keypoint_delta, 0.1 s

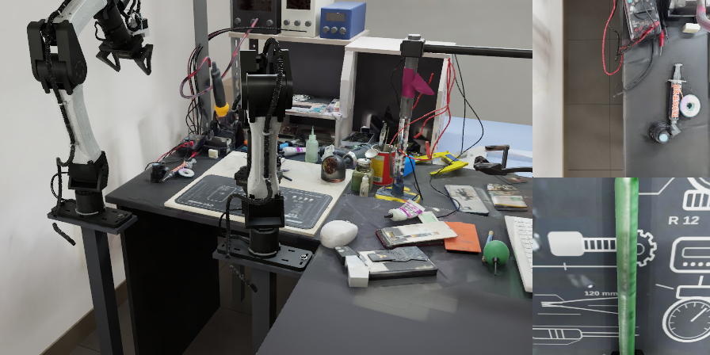R -19 595 1157, -2 100 -4, 92 1 -38, 6. L -359 317 1428, 17 89 43, 92 1 -39, 94. Camera 619, 0 41 91, 100 0 0

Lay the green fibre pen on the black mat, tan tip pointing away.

R500499501509500504498499509 L500500500
